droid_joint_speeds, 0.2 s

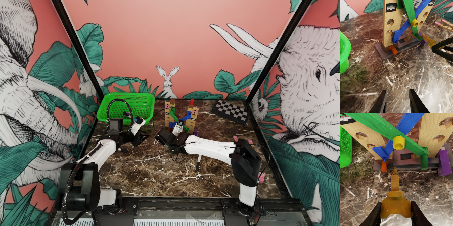R joints 60 110 84 -38 37 68, 318 27 135, 69 -2 -72, -24 -95 -20, 39. L joints 0 78 42 -12 44 26, 329 187 150, 47 -70 -54, -74 -64 18, 32. Camera -122 54 879, 64 0 -77, 1 -100 1

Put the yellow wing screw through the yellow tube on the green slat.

[-0.04, 0.04, 0.04, 0.06, 0.00, -0.08, 1.00, 0.00, 0.00, 0.00, 0.00, 0.00, 0.00, 0.66]
